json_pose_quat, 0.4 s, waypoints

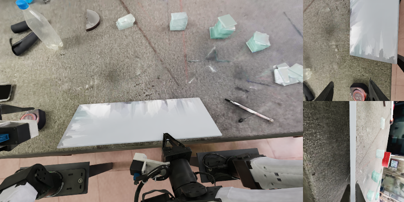R 102 -67 107, 83 13 -54, 55 0 84, 6. L 157 267 199, 40 -41 -82, -90 0 -44, 48. Camera 57 -6 541, 36 -5 -93, -8 -100 3
{"right": {"position": [0.102, -0.067, 0.107], "rotation": [0.294, 0.598, 0.642, 0.378], "gripper": 0.006}, "left": {"position": [0.157, 0.267, 0.199], "rotation": [0.013, -0.641, 0.707, -0.300], "gripper": 0.048}}

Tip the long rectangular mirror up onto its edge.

{"right": {"position": [0.143, -0.069, 0.156], "rotation": [0.192, 0.637, 0.689, 0.287], "gripper": 0.000}, "left": {"position": [0.155, 0.264, 0.210], "rotation": [0.018, -0.635, 0.707, -0.312]}}
